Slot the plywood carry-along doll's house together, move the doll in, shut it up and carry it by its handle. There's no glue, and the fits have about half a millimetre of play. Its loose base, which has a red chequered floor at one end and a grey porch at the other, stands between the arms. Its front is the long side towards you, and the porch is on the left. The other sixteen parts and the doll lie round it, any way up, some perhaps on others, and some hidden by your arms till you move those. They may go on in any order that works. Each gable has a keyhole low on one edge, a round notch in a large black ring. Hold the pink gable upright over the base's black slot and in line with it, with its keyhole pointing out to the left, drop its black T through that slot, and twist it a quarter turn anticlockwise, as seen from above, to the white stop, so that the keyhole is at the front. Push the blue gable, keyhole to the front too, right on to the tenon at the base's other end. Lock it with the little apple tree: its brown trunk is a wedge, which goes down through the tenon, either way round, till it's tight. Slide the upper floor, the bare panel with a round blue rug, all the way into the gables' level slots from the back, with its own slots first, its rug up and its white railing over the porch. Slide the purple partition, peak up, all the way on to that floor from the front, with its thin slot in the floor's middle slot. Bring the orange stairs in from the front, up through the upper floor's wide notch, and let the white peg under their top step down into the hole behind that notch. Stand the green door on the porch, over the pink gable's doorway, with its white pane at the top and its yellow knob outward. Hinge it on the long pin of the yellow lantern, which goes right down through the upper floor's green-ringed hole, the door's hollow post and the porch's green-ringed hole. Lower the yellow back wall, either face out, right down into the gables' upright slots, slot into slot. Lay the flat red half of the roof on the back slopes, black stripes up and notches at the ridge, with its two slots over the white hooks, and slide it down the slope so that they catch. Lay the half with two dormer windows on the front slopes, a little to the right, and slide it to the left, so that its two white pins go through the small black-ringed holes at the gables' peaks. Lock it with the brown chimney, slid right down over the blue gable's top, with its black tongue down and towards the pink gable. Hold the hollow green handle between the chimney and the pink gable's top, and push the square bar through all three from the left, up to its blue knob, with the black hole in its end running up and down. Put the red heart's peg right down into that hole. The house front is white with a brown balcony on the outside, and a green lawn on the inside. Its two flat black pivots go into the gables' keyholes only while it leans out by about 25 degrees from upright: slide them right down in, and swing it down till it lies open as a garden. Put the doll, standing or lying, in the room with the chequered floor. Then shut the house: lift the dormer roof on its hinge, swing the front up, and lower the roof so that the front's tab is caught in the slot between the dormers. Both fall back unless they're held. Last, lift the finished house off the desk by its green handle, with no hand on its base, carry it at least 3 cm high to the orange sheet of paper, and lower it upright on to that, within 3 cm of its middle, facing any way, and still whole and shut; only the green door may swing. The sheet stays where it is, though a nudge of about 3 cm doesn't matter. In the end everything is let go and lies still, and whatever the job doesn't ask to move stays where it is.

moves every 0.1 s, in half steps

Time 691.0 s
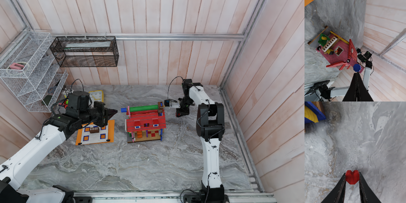C550 R540710403474596502511500599027 L459655370561554558511422561003

R502530502501502494490
R500532498
R502534492497502495490
R504532491495502495490
R503524495497502495490
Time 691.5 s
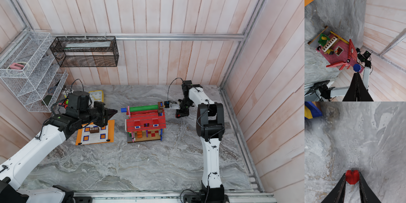C550 R540712403474597503511500599027 L459655370561554558511422561003

R503522495
R503524495
R504522493495502495490
R502522492495502495490
R504520493
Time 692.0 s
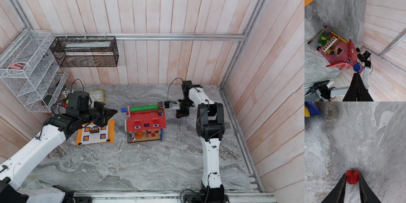C550 R540713403475597503511500599027 L459655370561554558511422561003

R503520495
R501514496
R500508498
hold
hold
hold
